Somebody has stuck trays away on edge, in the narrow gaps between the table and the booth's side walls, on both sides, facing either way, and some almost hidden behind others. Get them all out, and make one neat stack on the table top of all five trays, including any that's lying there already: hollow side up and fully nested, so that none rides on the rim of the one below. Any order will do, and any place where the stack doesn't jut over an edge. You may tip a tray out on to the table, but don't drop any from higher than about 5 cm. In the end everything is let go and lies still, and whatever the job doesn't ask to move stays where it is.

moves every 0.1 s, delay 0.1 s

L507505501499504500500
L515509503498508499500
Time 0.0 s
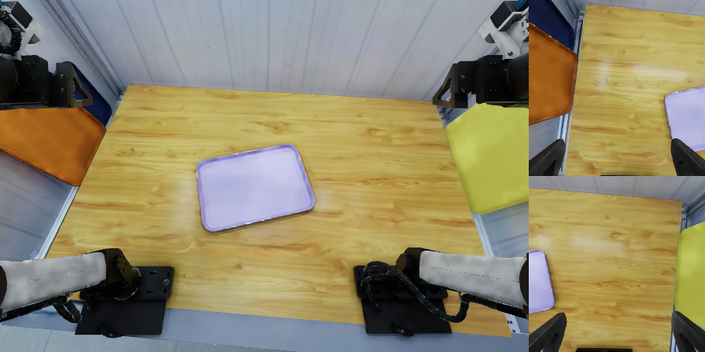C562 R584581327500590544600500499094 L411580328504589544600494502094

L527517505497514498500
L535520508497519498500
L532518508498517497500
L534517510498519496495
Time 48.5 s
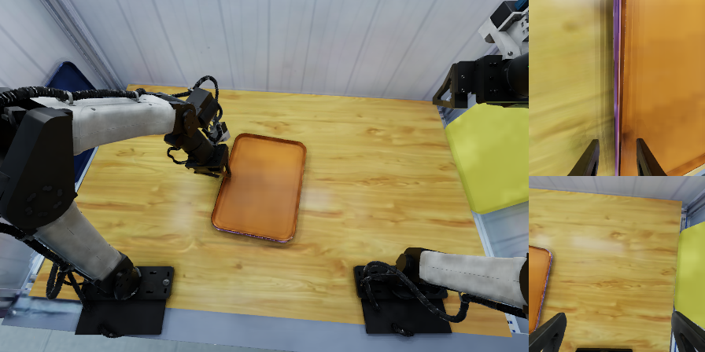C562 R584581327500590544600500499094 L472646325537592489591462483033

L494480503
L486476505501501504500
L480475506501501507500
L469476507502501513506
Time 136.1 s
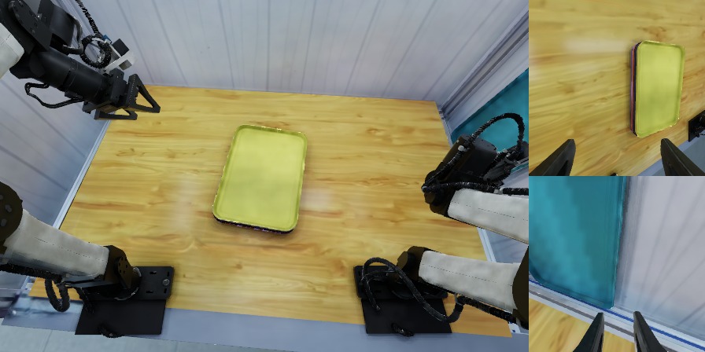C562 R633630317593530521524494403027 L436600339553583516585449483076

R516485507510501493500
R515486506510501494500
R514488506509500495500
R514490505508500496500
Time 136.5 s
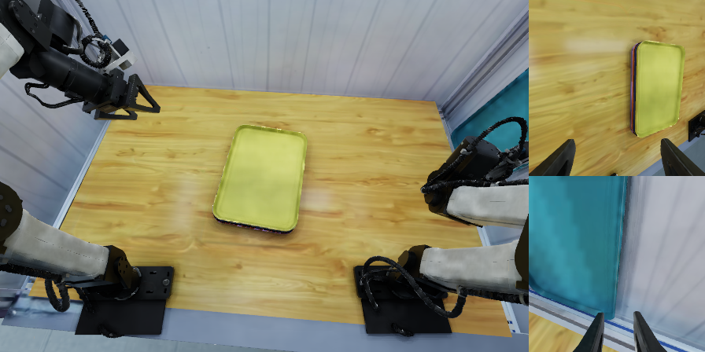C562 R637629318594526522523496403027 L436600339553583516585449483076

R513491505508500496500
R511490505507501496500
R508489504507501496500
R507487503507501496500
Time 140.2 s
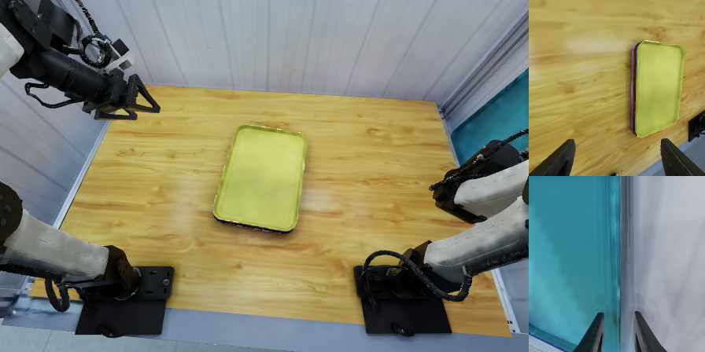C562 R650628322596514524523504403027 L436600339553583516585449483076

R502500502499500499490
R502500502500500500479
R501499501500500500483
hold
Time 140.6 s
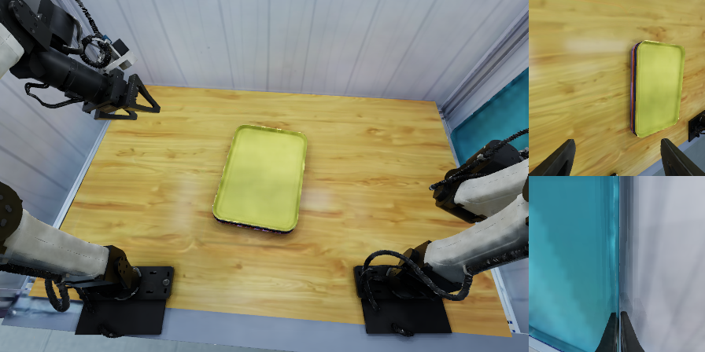C562 R651628322596514524524503403004 L436600339553583516585449483076

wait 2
R499492500
R498484500
R497468500
R496454500
R496444502
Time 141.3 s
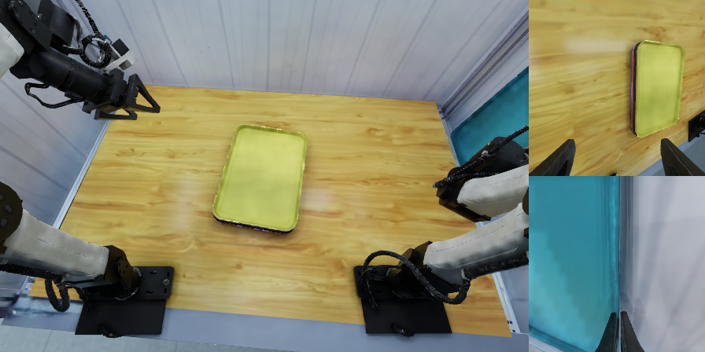C562 R650622321596516524524500403004 L436600339553583516585449483076

R496444502
R495458501
R494471500
R494485500
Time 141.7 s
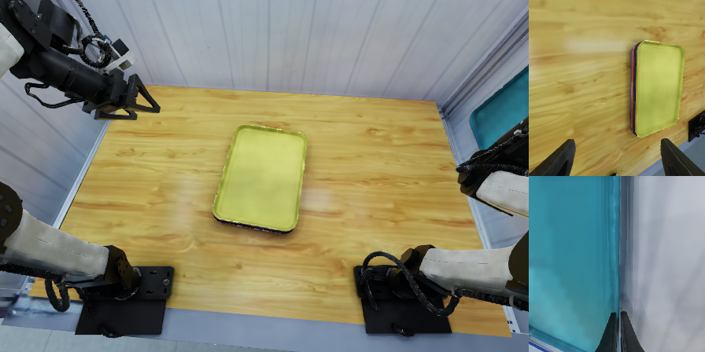C562 R651607322596513524524503403004 L436600339553583516585449483076

R495490499
R495490500
R496486500504501498497
R497483500505501497497
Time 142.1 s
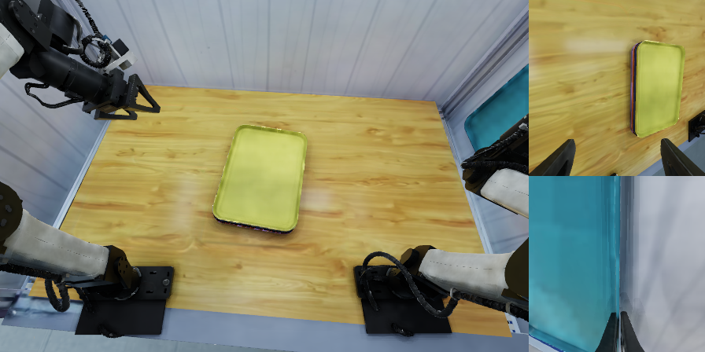C562 R650609322595518524524498403004 L436600339553583516585449483076

R497482500506501497497
R498482500506501497497
R499486500505501498497
R500492499504501499497
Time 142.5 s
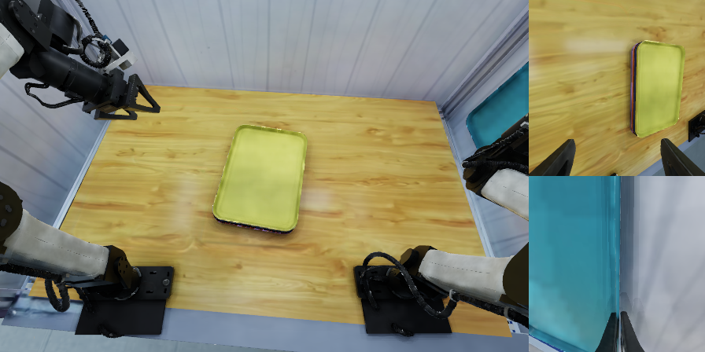C562 R649605322596515524525501403004 L436600339553583516585449483076

hold
hold
hold
hold
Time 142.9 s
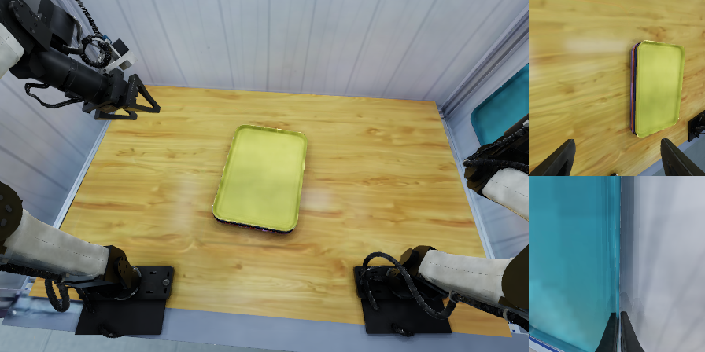C562 R649604322596514524524502403004 L436600339553583516585449483076

hold
R491500501498498502497
R482500501496495505497
R468499501492492509497
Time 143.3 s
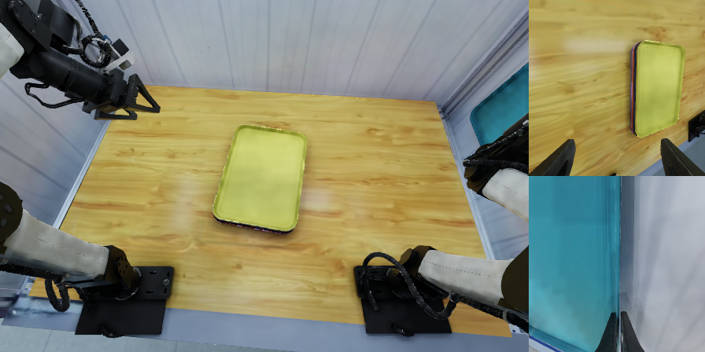C562 R647603323595515526526503403004 L436600339553583516585449483076

R461502500489490513497
R465507500488491513497
R464513498485491515497
R462519496482490516497
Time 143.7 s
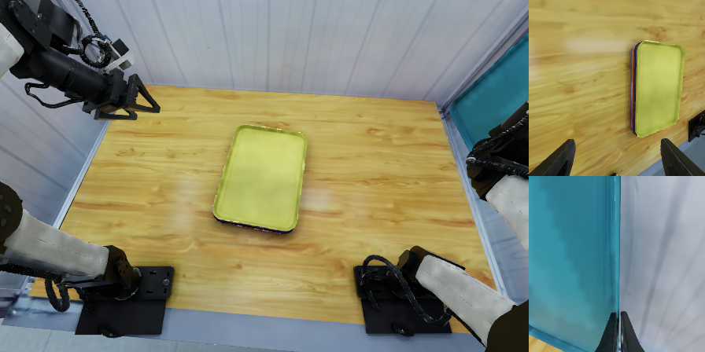C562 R635598324590523536536503407004 L436600339553583516585449483076

R465519496482491515497
R463516495483491515497
R460516495482490516497
R463516494484491514497
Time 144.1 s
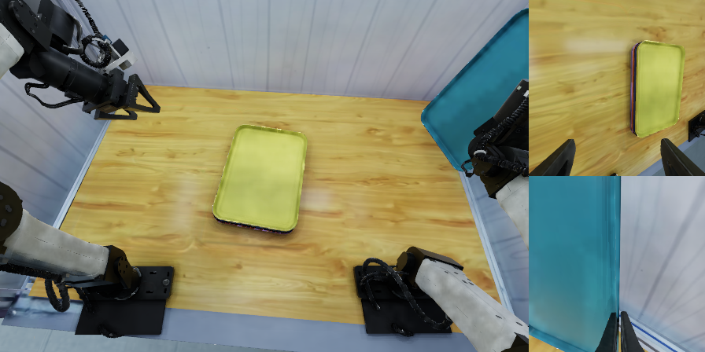C562 R622598324582539542546497411004 L436600339553583516585449483076

R461515492484490515497
R459516491483490516497
R463515492484491514497
R461517492483490515497
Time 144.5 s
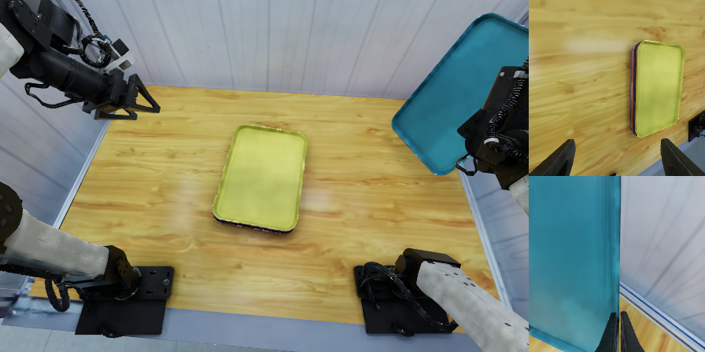C562 R609595325571551548557497418004 L436600339553583516585449483076

R460521491481490515497
R465523492481491514497
R462523492481490514497
R460524490480490515497
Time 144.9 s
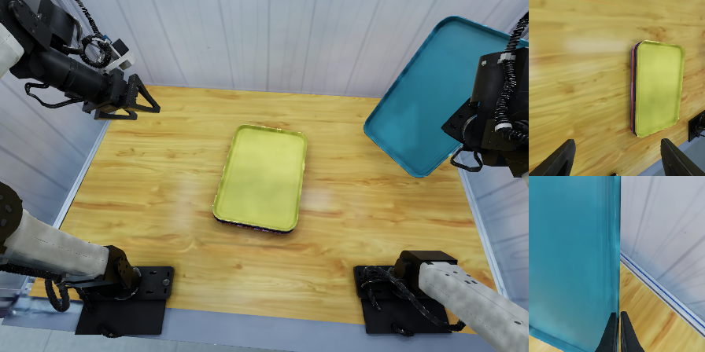C562 R598596324559564549566497425004 L436600339553583516585449483076

R465522491481491512497
R463522491481490513497
R461523489480490514497
R466522489482491512497
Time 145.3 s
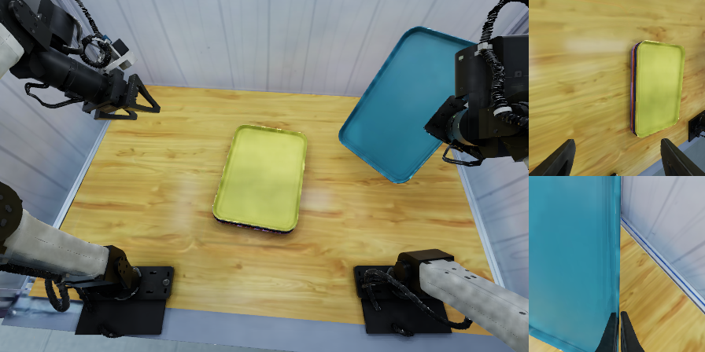C562 R586597324545575548574499433004 L436600339553583516585449483076

R464522489481490512497
R461522488480489513497
R466520489482490511497
R463520489481489512497
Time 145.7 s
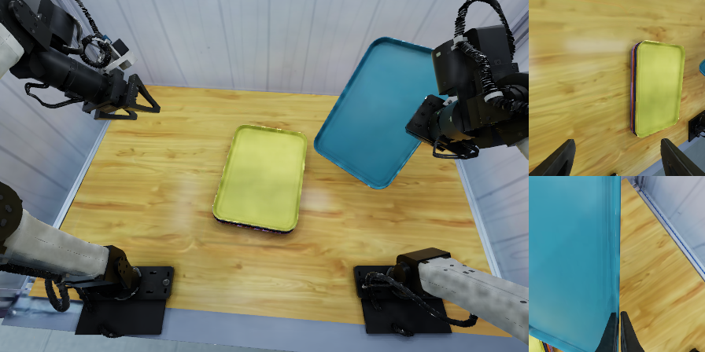C562 R574599325530584546581503442004 L436600339553583516585449483076

R461522487480488513497
R465520488481489511497
R462524487481488512497
R460526486480488512497
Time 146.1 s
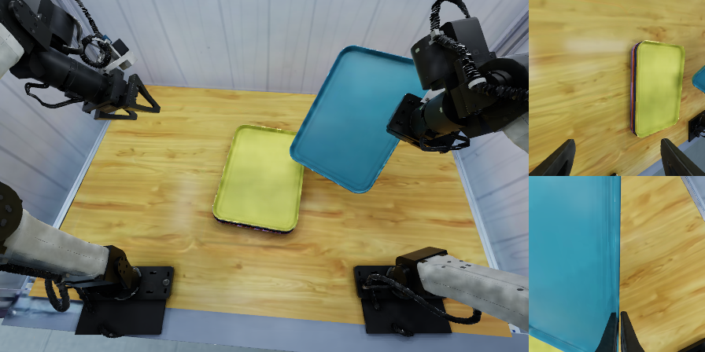C562 R565601324517590541586507449004 L436600339553583516585449483076

R464525487481489511497
R463529487481488511497
R462531487481488512497
R462531488482488512497
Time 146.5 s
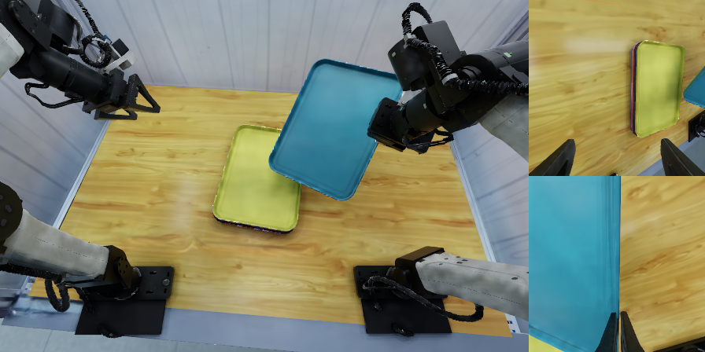C562 R555605324503594533590512457004 L436600339553583516585449483076

R460535490482487512497
R459538490483487513497
R460541489483486513497
R459545487482486513497
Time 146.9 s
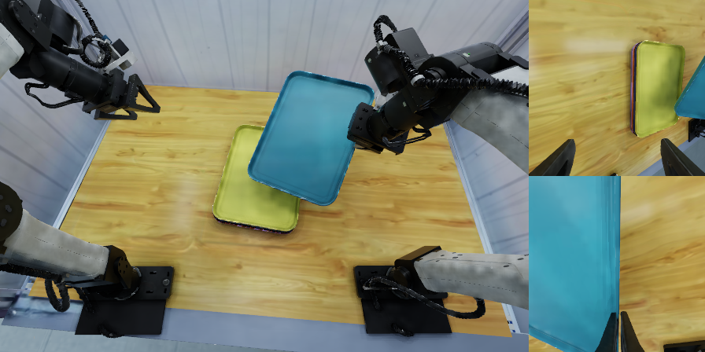C562 R544610324490597524592519464004 L436600339553583516585449483076

R459546486482485513497
R459545486482485513497
R463543485483485512497
R468539485485487510497
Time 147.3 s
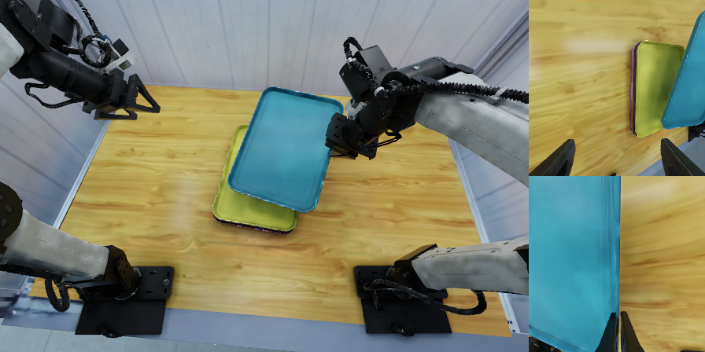C562 R532620324476596512592527472004 L436600339553583516585449483076

R473536484486488509497
R480530483487490507497
R485529482488492505497
R489528481488493504497
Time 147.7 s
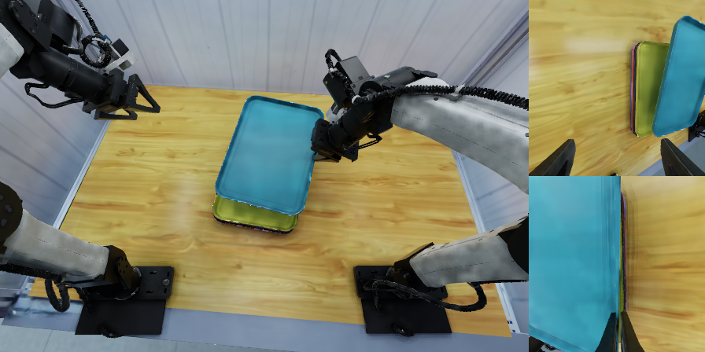C562 R526625325469595508592532477004 L436600339553583516585449483076

R491529480488493503497
R492529480488494502497
R493527480488494501497
R494527479488494501497
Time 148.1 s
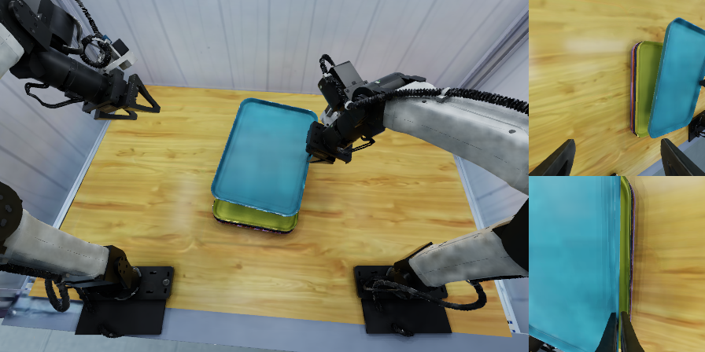C562 R523628325467594507592533478004 L436600339553583516585449483076

R495527479488495501497
R495527479488495501497
R497525479488496501497
R498523479488496501497
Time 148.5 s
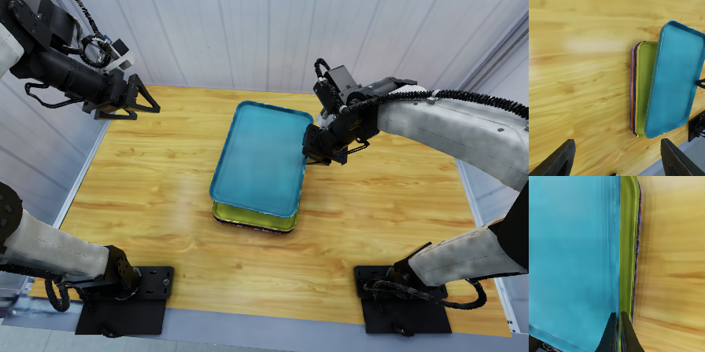C562 R522630326467594507592534480004 L436600339553583516585449483076

R500521479488496501497
R500521478487496501497
R501521478487496500497
R501521477487496500497
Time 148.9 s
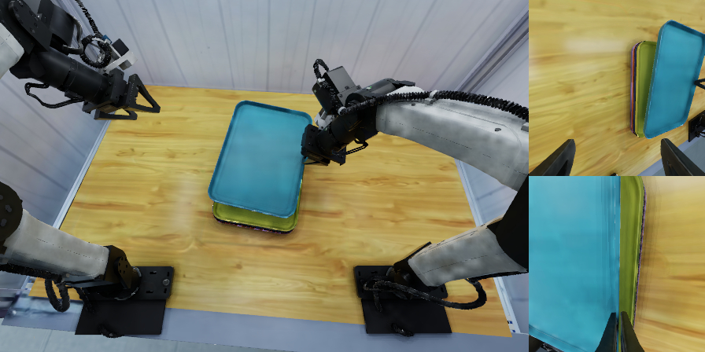C562 R521631325466594506592535480004 L436600339553583516585449483076

R502517480489497500497
R502509485492497500497
R501502490495498500497
R502501494497499500497
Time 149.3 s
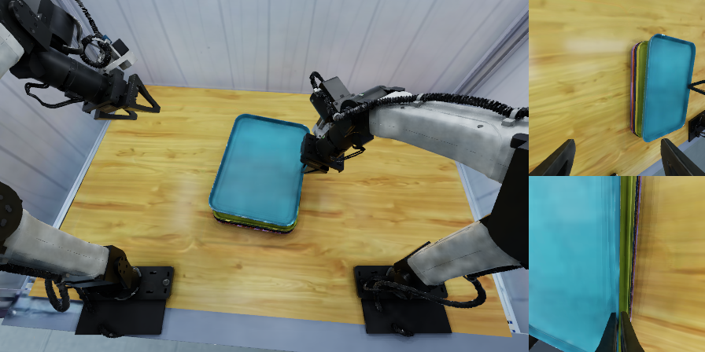C562 R521635321465594498592534479004 L436600339553583516585449483076

R502500496
R502501498
R502501499
hold
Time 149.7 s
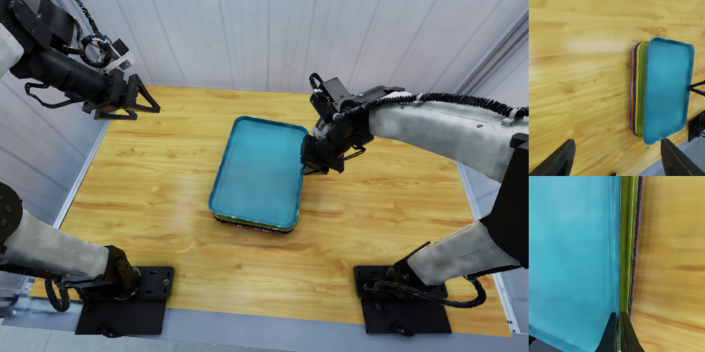C562 R521635321465594496592534479004 L436600339553583516585449483076

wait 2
R501502501
R501503501
R500506502500499500497
R500509502
R500507501
